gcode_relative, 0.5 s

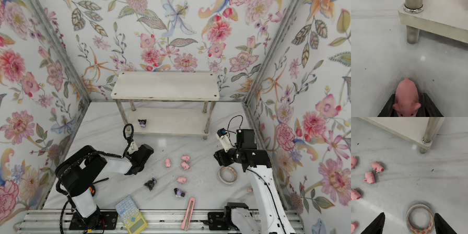R 245 -271 173, 51 23 -83, 42 -91 1, 66. L 341 180 18, 75 33 -57, 39 -92 -1, 38. Camera -125 -57 876, 64 0 -77, 0 -100 0

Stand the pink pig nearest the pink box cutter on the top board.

T1 G91 G1 X0.0 Y0.0 Z0.0 A0.0 B0.0 C0.0 S66.0
T2 G91 G1 X0.1 Y-0.3 Z-0.8 A-0.1 B0.0 C-0.1 S20.5
